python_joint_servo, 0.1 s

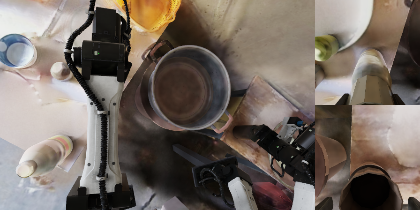R joints -43 54 45 -60 3 1, 141 -375 139, 23 -28 -93, -71 -71 4, 84. L joints -11 128 126 -79 3 20, 456 129 153, 14 -8 -99, -53 -85 0, 47. Camera 331 145 714, -1 -24 -97, -18 -96 24
right.servo_j([-0.758, 0.938, 0.782, -1.051, 0.048, 0.010])
right.gripper.move(0.084)
left.servo_j([-0.199, 2.232, 2.201, -1.384, 0.056, 0.357])
left.gripper.move(0.047)

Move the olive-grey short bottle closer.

right.servo_j([-0.758, 0.947, 0.741, -0.968, 0.049, 0.009])
left.servo_j([-0.031, 1.977, 1.926, -1.447, 0.122, 1.076])
left.gripper.move(0.003)
